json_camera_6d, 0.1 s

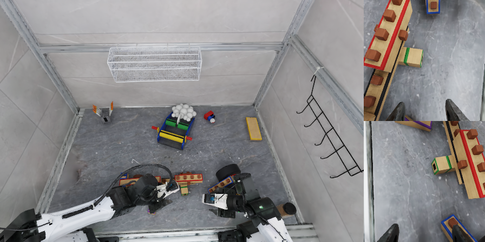R 125 331 763, -63 27 73, 12 -89 44, 57. L -59 318 782, 61 28 74, 34 75 -56, 44. Camera 912, 2 -61 -79
{"right": {"position": [0.125, 0.331, 0.763], "rotation": [-0.769, -0.367, -0.523, 0.124, -0.889, 0.441], "gripper": 0.057}, "left": {"position": [-0.059, 0.318, 0.782], "rotation": [0.720, -0.592, -0.362, 0.338, 0.755, -0.562], "gripper": 0.044}}

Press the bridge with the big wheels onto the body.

{"right": {"position": [0.139, 0.325, 0.775], "rotation": [-0.903, -0.217, -0.370, 0.037, -0.899, 0.437], "gripper": 0.057}, "left": {"position": [-0.052, 0.306, 0.777], "rotation": [0.546, -0.688, -0.478, 0.436, 0.721, -0.539], "gripper": 0.046}}
